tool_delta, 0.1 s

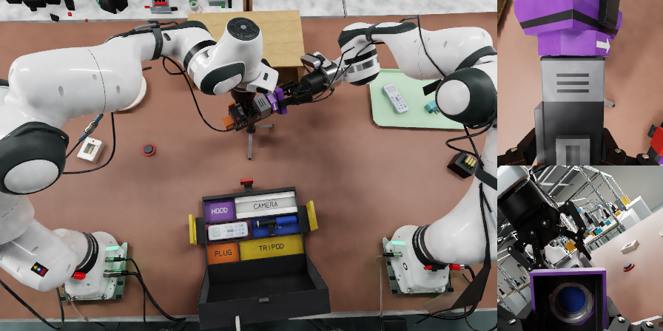R 88 857 525, -89 1 -45, -37 57 73, 69. L -18 843 474, -1 100 0, 46 0 -89, 66. Camera 1048, 0 94 33, 100 0 0

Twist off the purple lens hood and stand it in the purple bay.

R500499500500500471459 L504499505500500500460
